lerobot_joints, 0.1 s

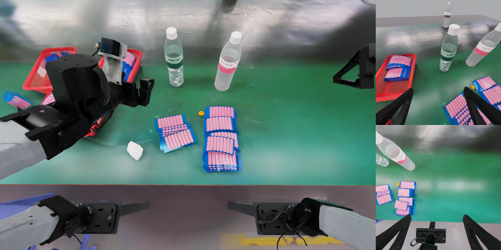R joints -12 77 97 -85 -6 -12, 273 -349 304, 44 1 -90, 3 -100 0, 95. L joints -27 73 42 3 -6 -6, 364 145 192, 83 -31 -46, -32 -94 5, 95. Camera 58 -6 553, 41 1 -91, 0 -100 -1
{"right_j1.pos": -11.9, "right_j2.pos": 77.1, "right_j3.pos": 97.0, "right_j4.pos": -84.7, "right_j5.pos": -5.5, "right_j6.pos": -12.4, "right_grip.pos": 100, "left_j1.pos": -26.8, "left_j2.pos": 72.9, "left_j3.pos": 41.9, "left_j4.pos": 3.5, "left_j5.pos": -5.5, "left_j6.pos": -6.4, "left_grip.pos": 100}

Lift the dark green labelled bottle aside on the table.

{"right_j1.pos": -11.9, "right_j2.pos": 77.1, "right_j3.pos": 97.0, "right_j4.pos": -84.6, "right_j5.pos": -5.5, "right_j6.pos": -12.4, "right_grip.pos": 100, "left_j1.pos": -28.4, "left_j2.pos": 77.9, "left_j3.pos": 39.1, "left_j4.pos": 19.5, "left_j5.pos": -6.5, "left_j6.pos": -5.5, "left_grip.pos": 100}
